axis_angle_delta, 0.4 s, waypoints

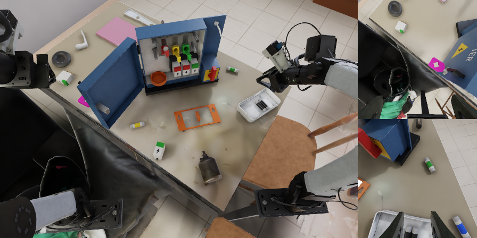R 396 -281 108, 53 47 -71, 64 -77 -3, 38. L 266 359 304, 46 2 -89, 2 -100 -1, 92. Camera -60 53 693, 46 -5 -88, -6 -100 2

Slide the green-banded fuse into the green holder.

right position: 10.0 2.1 -2.7; rotation: -0.46 0.25 0.85 24.4; gripper: 3.8
left rotation: 0.09 -1.00 0.02 0.1
